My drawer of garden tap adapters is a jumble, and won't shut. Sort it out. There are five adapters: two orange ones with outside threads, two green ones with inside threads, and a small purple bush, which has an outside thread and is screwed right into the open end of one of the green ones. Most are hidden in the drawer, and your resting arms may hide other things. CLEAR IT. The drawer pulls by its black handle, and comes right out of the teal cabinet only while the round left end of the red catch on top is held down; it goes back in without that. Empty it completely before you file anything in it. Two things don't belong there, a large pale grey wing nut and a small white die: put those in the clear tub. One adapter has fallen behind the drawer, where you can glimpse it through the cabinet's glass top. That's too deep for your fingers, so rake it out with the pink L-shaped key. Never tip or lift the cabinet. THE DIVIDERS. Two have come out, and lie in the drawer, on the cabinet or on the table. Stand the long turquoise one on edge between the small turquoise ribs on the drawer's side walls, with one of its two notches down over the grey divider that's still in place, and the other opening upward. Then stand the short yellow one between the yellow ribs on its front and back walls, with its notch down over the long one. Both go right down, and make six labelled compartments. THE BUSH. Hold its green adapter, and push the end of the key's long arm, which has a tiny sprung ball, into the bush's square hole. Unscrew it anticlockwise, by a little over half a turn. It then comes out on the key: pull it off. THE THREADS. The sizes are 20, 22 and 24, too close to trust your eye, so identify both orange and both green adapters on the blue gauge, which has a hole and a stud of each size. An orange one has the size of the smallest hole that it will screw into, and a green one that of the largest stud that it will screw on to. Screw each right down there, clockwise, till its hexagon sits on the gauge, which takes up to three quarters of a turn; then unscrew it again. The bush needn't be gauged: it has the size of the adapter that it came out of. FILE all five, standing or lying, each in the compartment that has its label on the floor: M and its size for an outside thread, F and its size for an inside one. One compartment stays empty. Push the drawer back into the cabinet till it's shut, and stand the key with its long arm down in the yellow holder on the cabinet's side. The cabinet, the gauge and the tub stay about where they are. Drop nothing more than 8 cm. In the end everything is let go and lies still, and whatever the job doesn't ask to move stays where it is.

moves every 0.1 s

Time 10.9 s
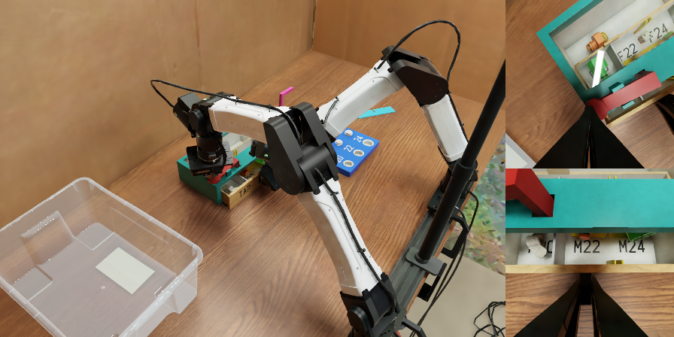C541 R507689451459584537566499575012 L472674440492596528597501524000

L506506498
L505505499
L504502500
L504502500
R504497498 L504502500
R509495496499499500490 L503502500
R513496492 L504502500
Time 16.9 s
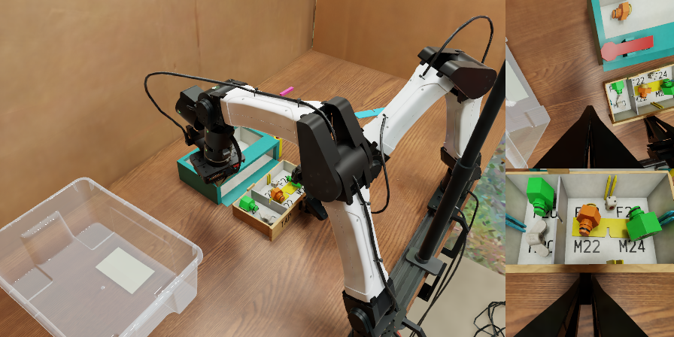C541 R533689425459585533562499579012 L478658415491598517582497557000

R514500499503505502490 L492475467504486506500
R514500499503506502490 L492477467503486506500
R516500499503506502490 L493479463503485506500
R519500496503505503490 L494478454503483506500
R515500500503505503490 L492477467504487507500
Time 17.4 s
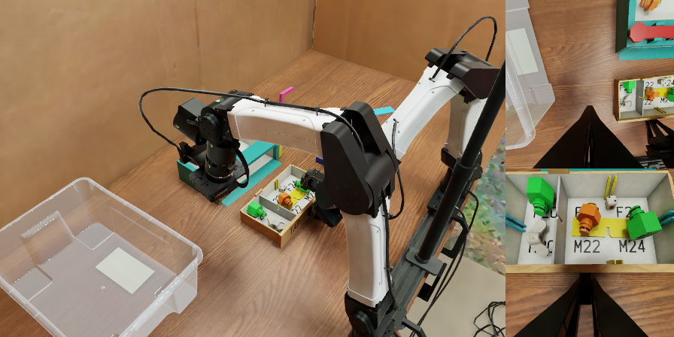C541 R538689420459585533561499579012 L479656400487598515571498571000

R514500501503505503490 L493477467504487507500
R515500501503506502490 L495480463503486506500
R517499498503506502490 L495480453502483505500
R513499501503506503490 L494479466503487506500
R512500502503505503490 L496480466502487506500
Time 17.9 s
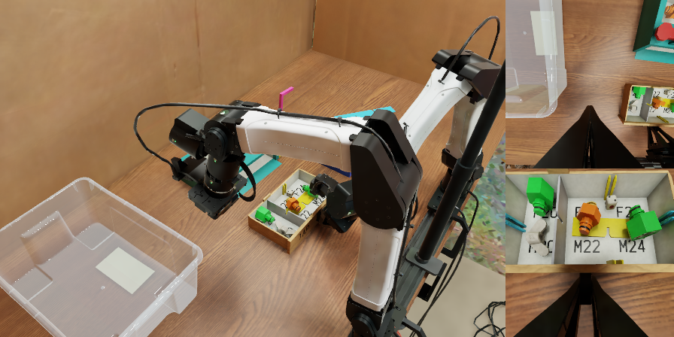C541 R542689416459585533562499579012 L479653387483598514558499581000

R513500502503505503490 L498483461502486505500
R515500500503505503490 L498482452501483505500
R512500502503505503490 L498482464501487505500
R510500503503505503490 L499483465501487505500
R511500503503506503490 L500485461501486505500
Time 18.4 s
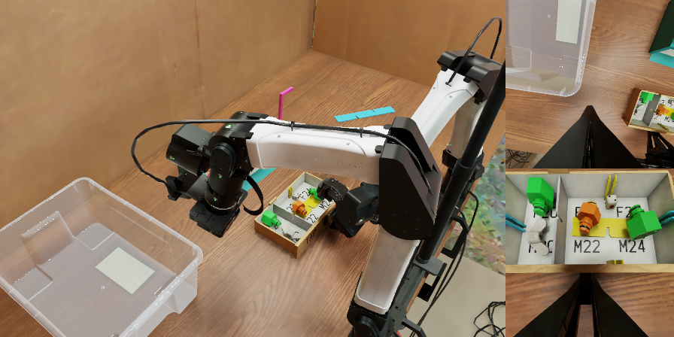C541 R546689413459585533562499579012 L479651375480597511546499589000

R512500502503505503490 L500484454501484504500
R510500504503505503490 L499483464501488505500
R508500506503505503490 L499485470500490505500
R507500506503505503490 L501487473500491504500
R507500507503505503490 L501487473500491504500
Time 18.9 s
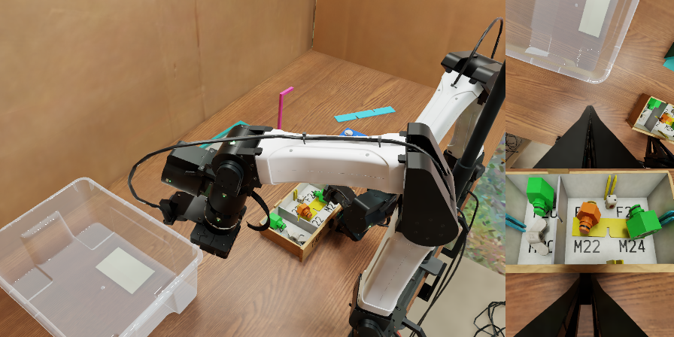C541 R549689410459585533562499578012 L480650362479597508531499595000

R506500507503505503490 L500487475500492505500
R505500507503504503490 L500487479500493505500
R505500508503504503490 L500488482500494505500
R505500508503504503490 L500488483500495504500
R505500508503504502490 L501488483500495504500
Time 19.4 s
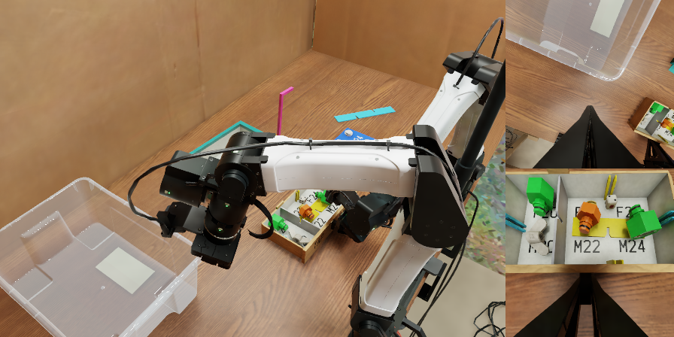C541 R550689409459585533562499578012 L480649356478597507524499597000

R504500508503505502490 L501488484500495504500
R504500508503505503490 L501487485500496505500
R503500508503504503490 L501488488500497504500
R502500508503504503490 L500489490500498504500
R502500509503504503490 L500489493500499504500
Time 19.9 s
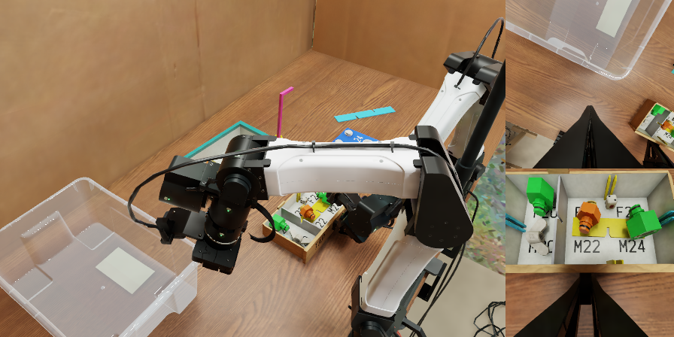C541 R551689409459585533562499578012 L480648353477597506520499598000

R502500509503504503490 L499489493500499504500
R502500509503504502490 L499489493499499504500
R501500508503504502490 L499489493499499505500
R499499508502503502490 L499490495500499504500
R499499506502502502490 L499492496500500503500
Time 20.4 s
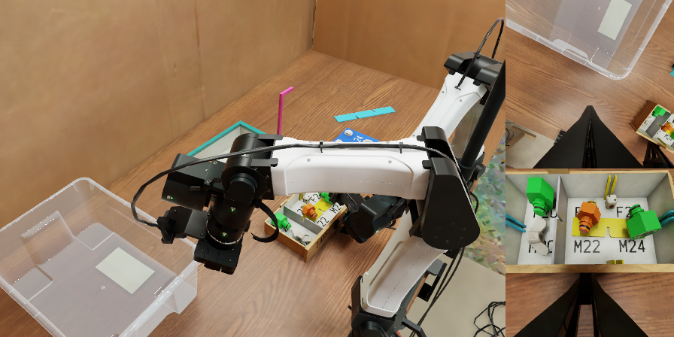C541 R552689410459584535564499577012 L481647352475597506519499598000

R498498505 L498497498
R498498504 L499498500
R497498503 L499498500
R497498502 L499498500
R498498501 L499498500
R498498501 L499498500
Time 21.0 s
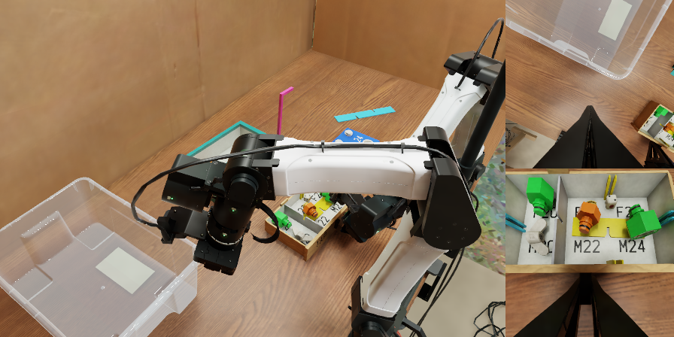C541 R552690410459584536565499576012 L481646352475597506520499598000

R498498501 L499498500
R498498500 L499498500
R498498500 L499498500
R498498500 L499498500
R498498500 L499498500
R498498500
R499499499
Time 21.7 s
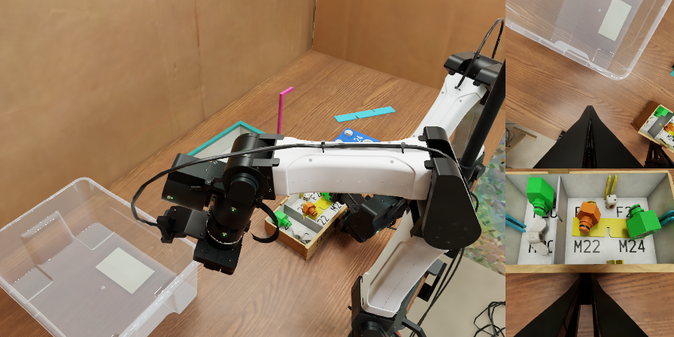C541 R552689411459584537565498576012 L480646352474596506520499598000

hold
hold
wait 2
R499499499500500500529
R499499499500500500529
R499500498498500500520
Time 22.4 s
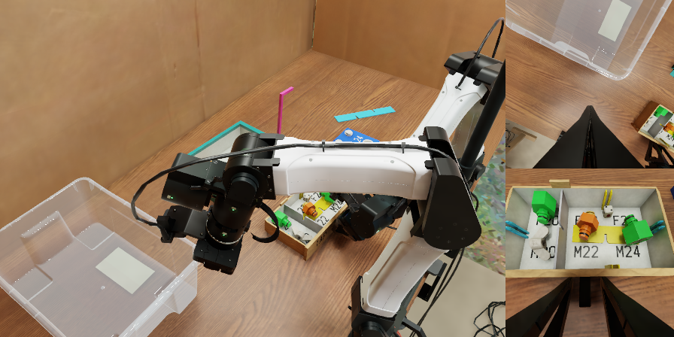C541 R551688412457581540565498576039 L480646352474596506520499598000

R502504494496500497500
R503505494496500497500
R502505494496500497500
R503505495496500497500
R502504496497500497500
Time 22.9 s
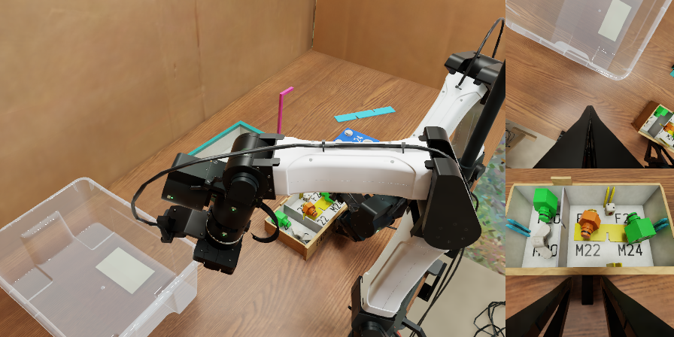C541 R551688411457582538565499576039 L480646352474596506519499598000

R502504497
R501503499
R502503501
R502502502
R501502502
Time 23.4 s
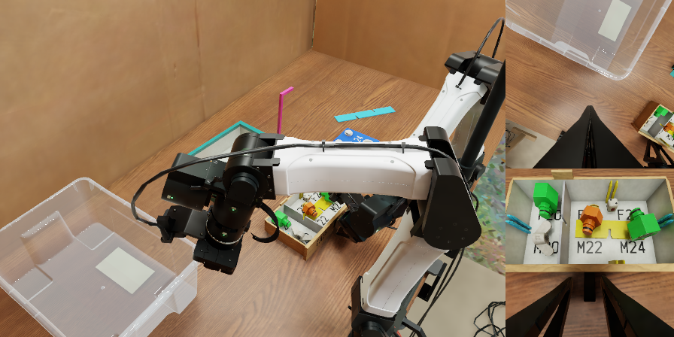C541 R551688410458584536565499576039 L480646352474596506519499598000

R501502502
R500502501
R501502501
R500502501
R500502501
R500502501
R500501501
hold
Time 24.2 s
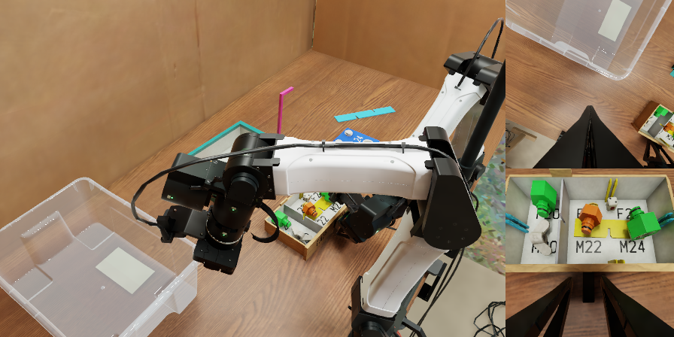C541 R552689410459584536565499576039 L480646352474596506519499598000

hold
R501481495499500499500
R503462489498500498500
R496449491492500496512
R488442495485500496512
R487446502482499493515
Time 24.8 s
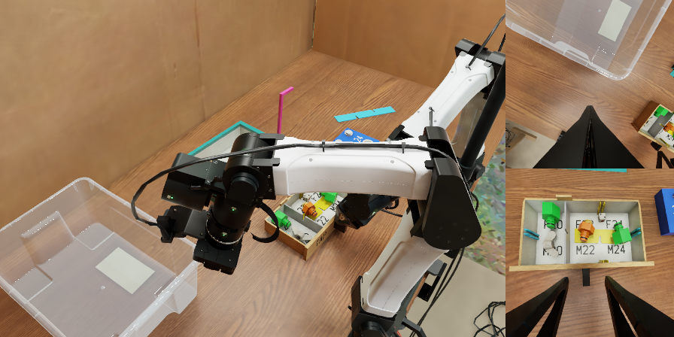C541 R552677411467587537567494574051 L480646352474596506519499598000

R490452507483498489510
R495469501487495492500
R497483493490494497500
R502492491494494499500
R502493493496496500500
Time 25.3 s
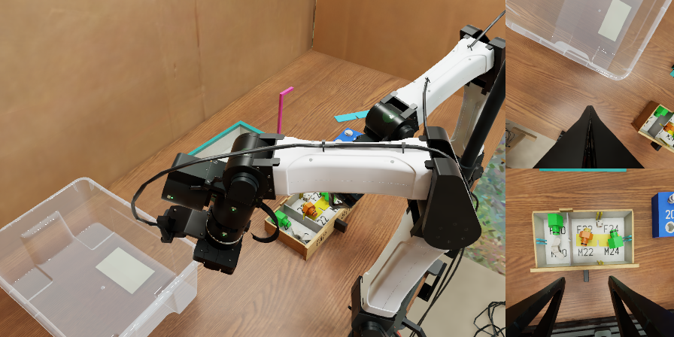C541 R549667414476594526567497574060 L480646352474596506519499598000

R501492495496497501500
R500492496497497501500
R500492497497497501500
R499494498
R499497499
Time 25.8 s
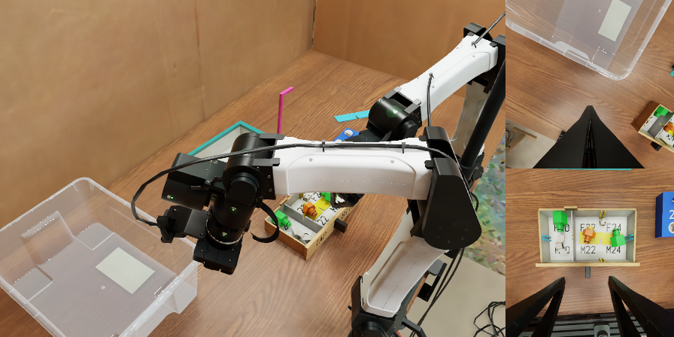C541 R550665413475594522564499576060 L480646352474596506519499598000

hold
hold
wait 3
R486505501502501502493
R471510502503501504493
R464515503505500504500
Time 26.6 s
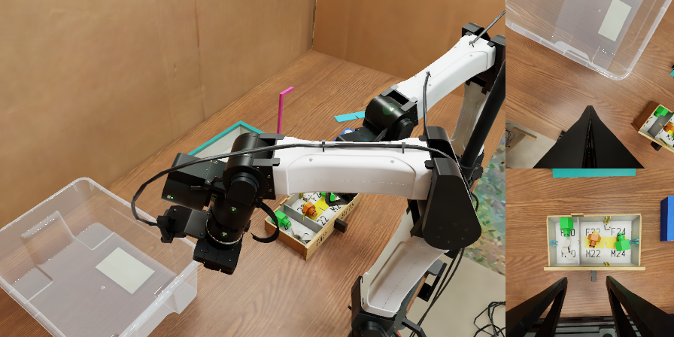C541 R544664412472594521565503576054 L480646352474596506519499598000

R462520506508500503492
R460519507509499503492
R460515507508500503500
R463516507509500503494
R467517507508500503494
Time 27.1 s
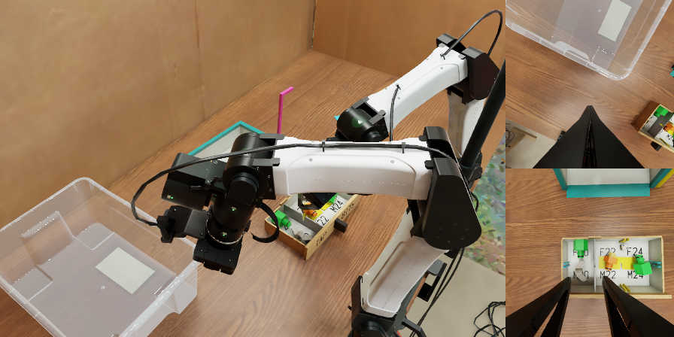C541 R529668413467591526565502576043 L480646352474596506519499598000

R471517506508499503500
R476516507507500502500
R483514506507500501500
R489517505506500500500
R493520504505500500500
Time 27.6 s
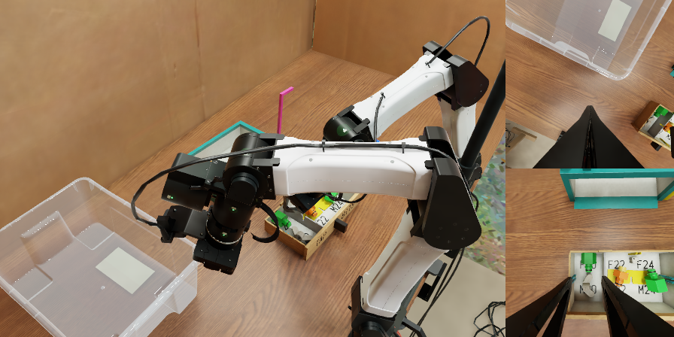C541 R522670414463588529565502576041 L480646352474596506519499598000

R495521504504500499500
R498523505504500498500
R500524505505501498500
R502526506505501497500
R503528506505501497500
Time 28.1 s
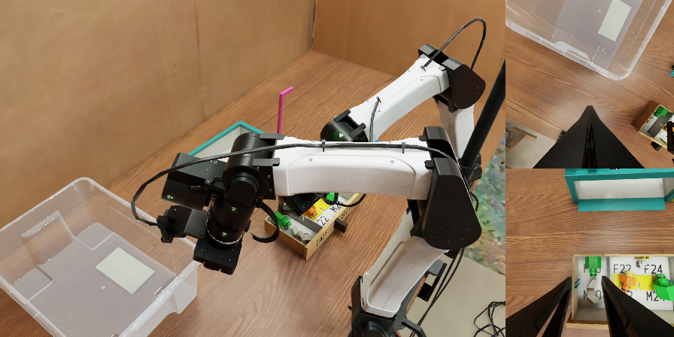C541 R519672413461587529564504577041 L480646352474596506519499598000

R505527506505501496500
R507525507505501496500
R508524507505501495500
R508522507505501496500
R507522507505501496500
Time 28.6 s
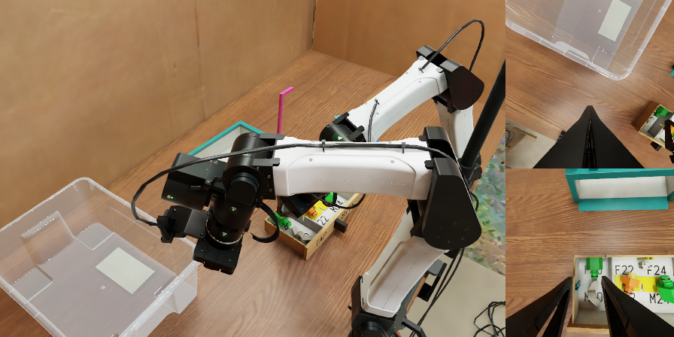C541 R518674413460587529564504577041 L480646352474596506519499598000

R507522507505501496500
R506518505504500496500
R504510503
R501502501
hold
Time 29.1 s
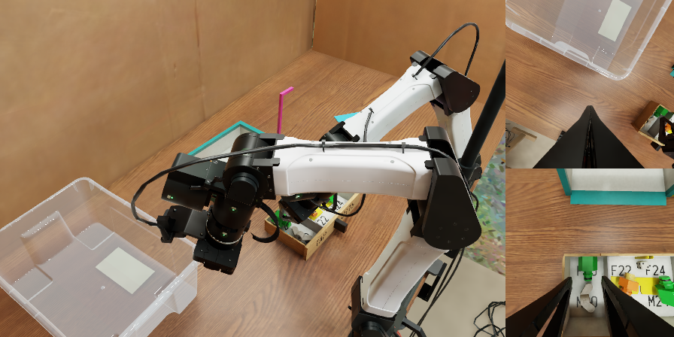C541 R520679415464587533565498576041 L480646352474596506519499598000

hold
hold
R500507499500500500493
R500513499500500500493
R501516499
R502517500
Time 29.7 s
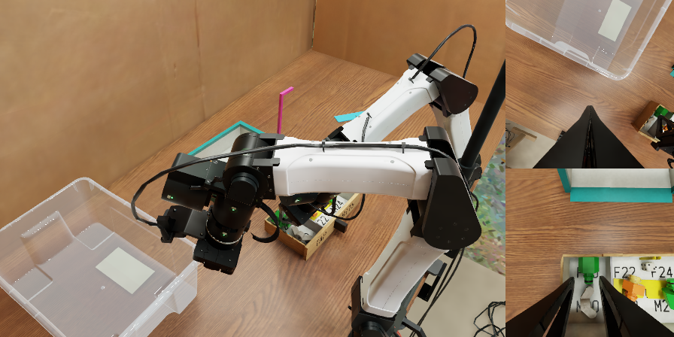C541 R519682415463587533565499576035 L480646352474596506519499598000

R502515500
R501514499
R502509499
R501509499
R501508499
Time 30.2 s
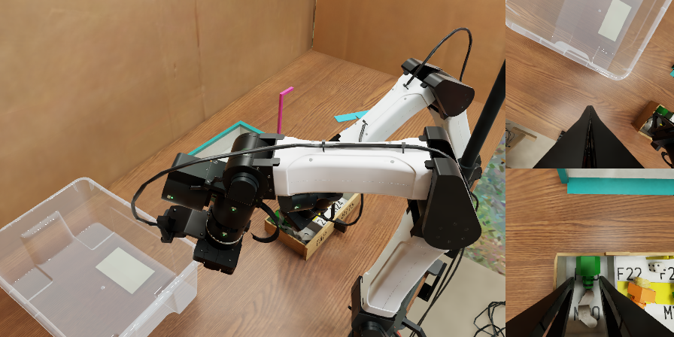C541 R519686415463587533565498576035 L480646352474596506519499598000

R501509499
R502510500
R501510499
R501510499
R502507499
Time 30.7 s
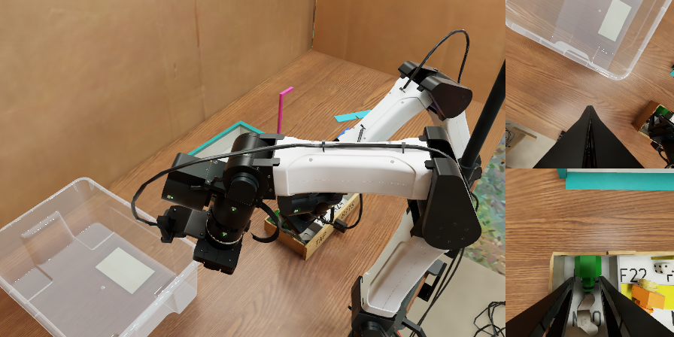C541 R519689415463587533565499576035 L480646352474596506519499598000

R502507499
R502507499
R502506499
R502506499
R502506499
R502505499
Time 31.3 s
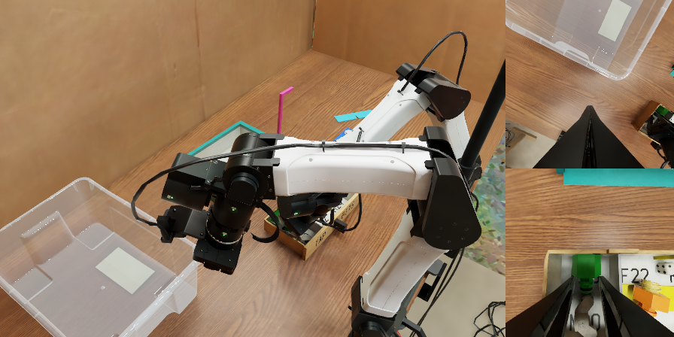C541 R520691415464587534565498576035 L480646352474596506519499598000

hold
R500498499
R500498499
R499498499
R499498498
R500498498
R499498499
hold
R499498499
R499498499
R499498499
hold
R499498500
R499498500
R499498499
R499498499
R499498500
R499498500
R499498500499500500466
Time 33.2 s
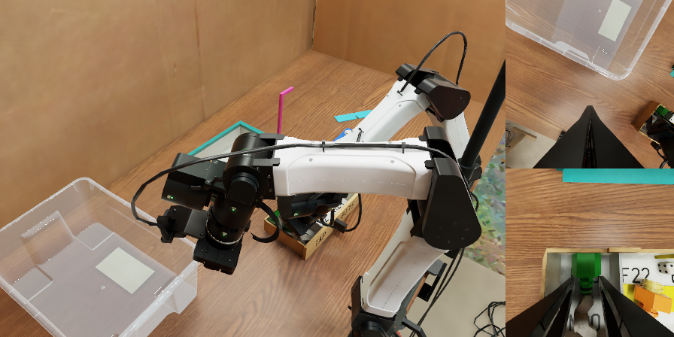C541 R520691415464587533565498576026 L480646352474596506519499598000

R499498500499500500466
R499498499499499501483
R498498499499499501483
R500498499500500500483
hold
R499498499
R498498499
R499498499
R499498499
R499498499
R498498500
R499499500
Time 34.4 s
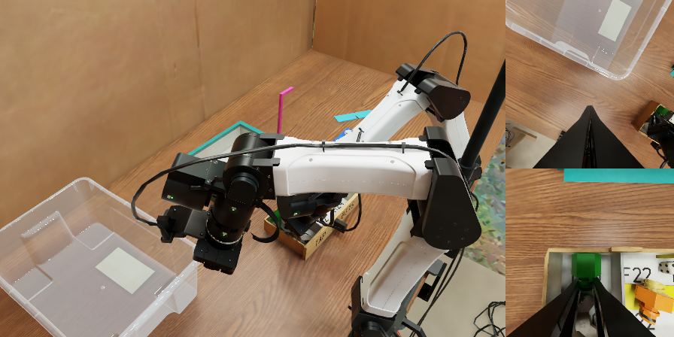C541 R520691415464587532565498576018 L480646352474596506519499598000

R499499501
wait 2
R497485500
R495470499
R490457497
R489464497499500504490
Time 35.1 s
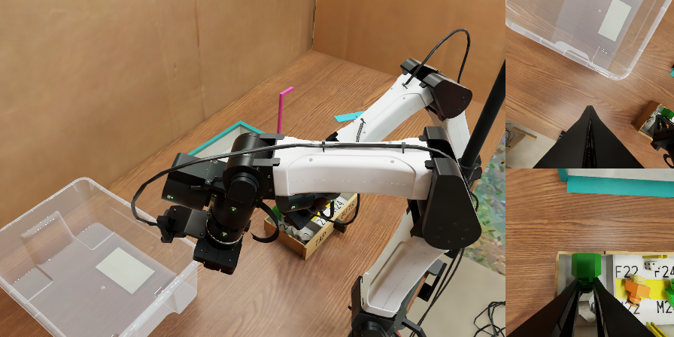C541 R519683414466588533564496576018 L480646352474596506519499598000

R493463501496501505490
R500463507495502503490
R501469507495502502490
R503476516489507505490
R510487525484510504490
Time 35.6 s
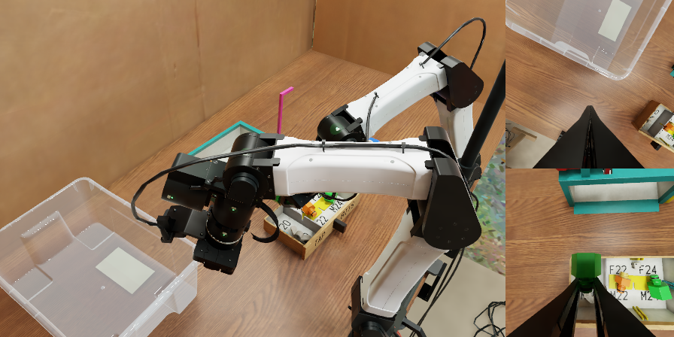C541 R519670417463588528567505574018 L480646352474596506519499598000

R516497532482512501490 L509505511499503499514
R516505530482512498490 L518511521498506497508
R515510523483510496490 L526516528498508496500
R515512520483509496490 L530521529497508494500
R515511521483509496490 L531523529497507493505
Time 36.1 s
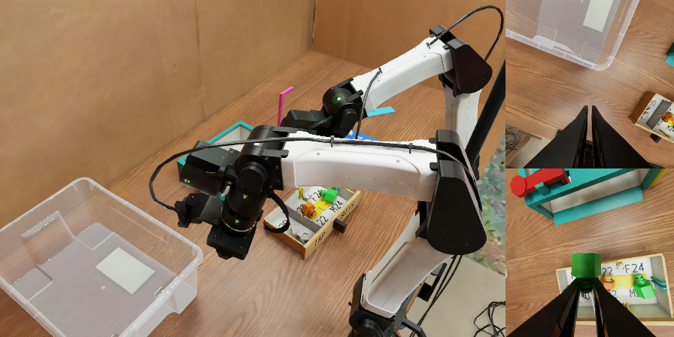C541 R523669429466593517577517561018 L486648359476597507528500596007

R514510521483509496490 L530522527496506494505
R513509521483509496490 L531523527496506494508
R514509521483509496490 L531523526496506494506
R516508520483508495490 L529522525496506494500
R517508520483508495490 L529522526496506494506
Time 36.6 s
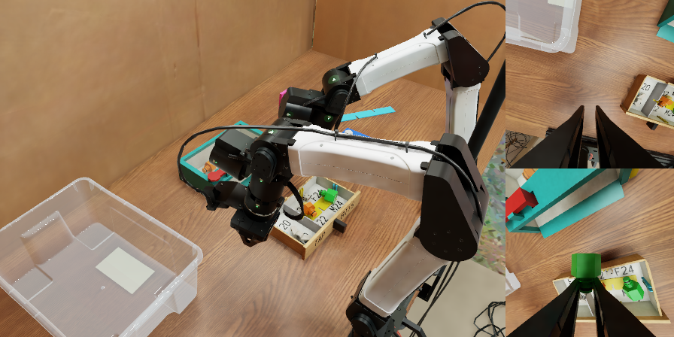C541 R526669442470595502586526544018 L498654373484598506542501591018

R517507519482508495490 L530523527496506494506
R516507518482508495490 L529525526496506494500
R515506518482508496490 L529527526495506493506
R512505518482508497490 L530527526494506493506
R510504517482507497490 L530527525494506493500
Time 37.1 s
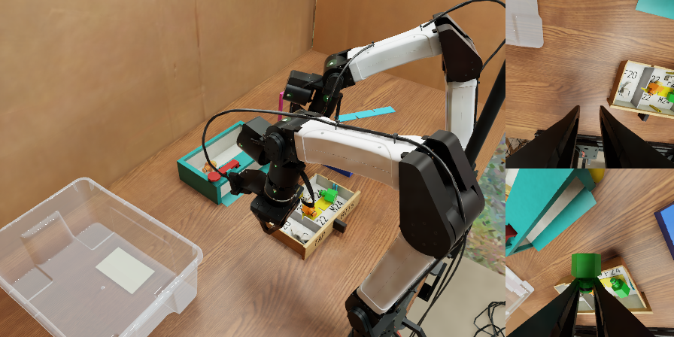C541 R531670454474596488593528525018 L509660386490599505554501584028

R509504517482507497490 L530527525494506494506
R505505518482507498490 L530527525495506494506
R505508518482507497490 L530526524495506494500
R506510520481507497490 L531527524495506493505
R506509522481507497490 L531527526495506493505
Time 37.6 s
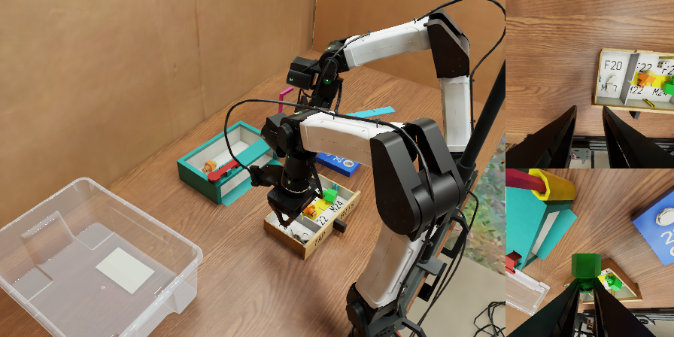C541 R535669465475593473596527505018 L519667397496600501564502577037

R504508519483506498490 L527523524496506494500
R505507522481507498490 L522525521498504495500
R506507525478509498490 L517528520499503496500
R507508532476511498490 L513523512498502496500
R507508534476512499490 L511517503497501496500
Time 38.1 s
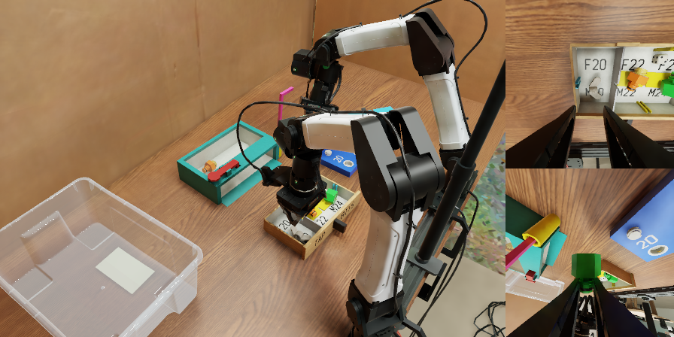C541 R540669478475587456597519483018 L525675404499600499568501573038

R505509532476512499490 L508510499498500497500
R504510532476512499490 L508509499
R503518529477511498490 L508509499
R502524526479509497490 L508509499
R501524517483506498490 L507509497
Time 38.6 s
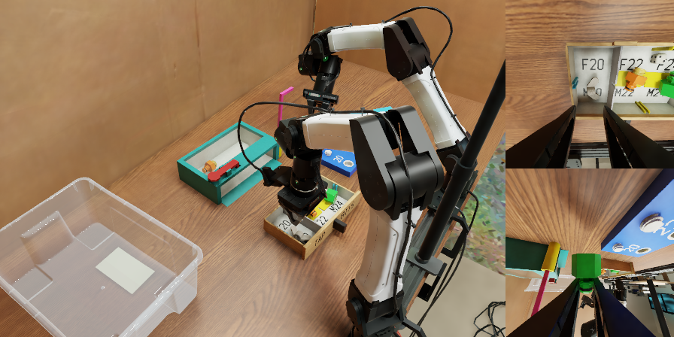C541 R545673492473575439593504464018 L526676405500600499568500573038

R498525509489504500490 L505507496
R497524502492502501490 L503504497
R497523500494501501490 L502502499
R497524500494501502490
R498523500495502502490
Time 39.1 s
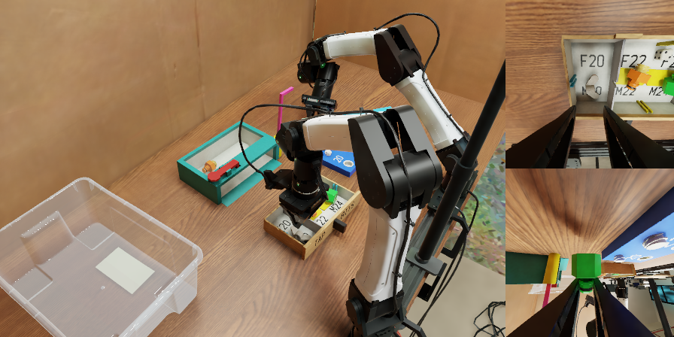C541 R544678494473572436593501462018 L527677404502600498568500573038

R499520499495502502490
R501520498494502501490
R502522495493501499490
R503525495493501499490
R502524495494501500490
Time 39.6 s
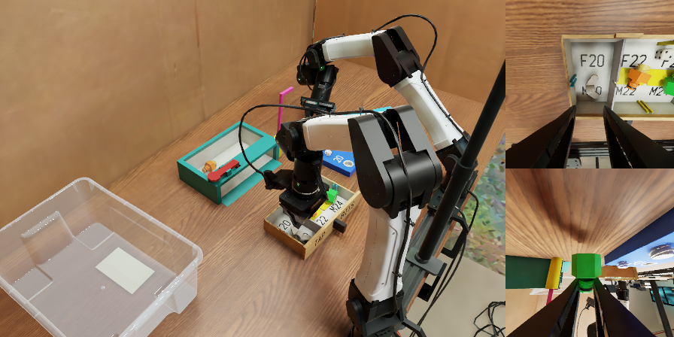C541 R543681495472572437592502462018 L527677404502600498568500573038

R502520495494501500490
R503517494494501499490
R504517493493501499490
R504517493493501499490
R504517493493501499490
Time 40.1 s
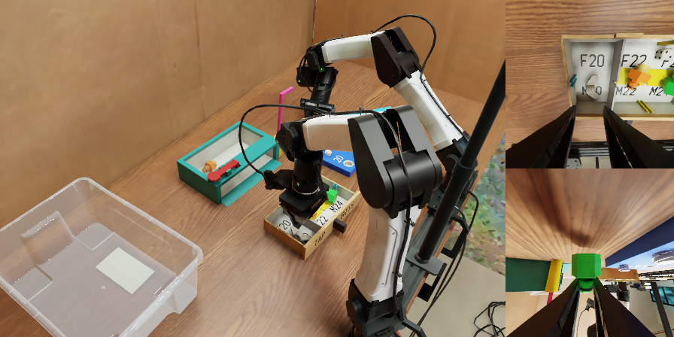C541 R544683495472571436592502462018 L527677404502600498568500573038

R503514495495501499490
R501508498497501500490
hold
hold
R500501499500500500524
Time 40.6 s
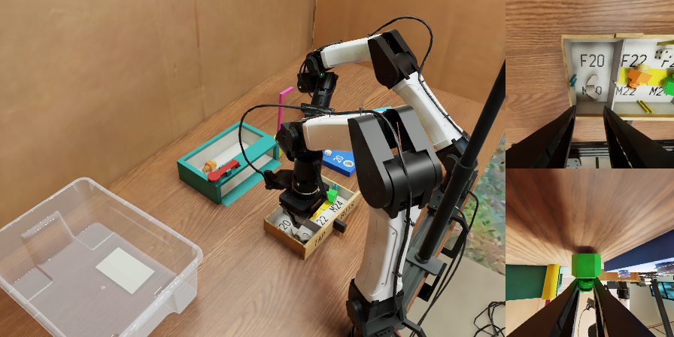C541 R544685494472569433592500461020 L527677404502600498568500573038

R501501499500500500524
R501501500500500500518
hold
hold
hold
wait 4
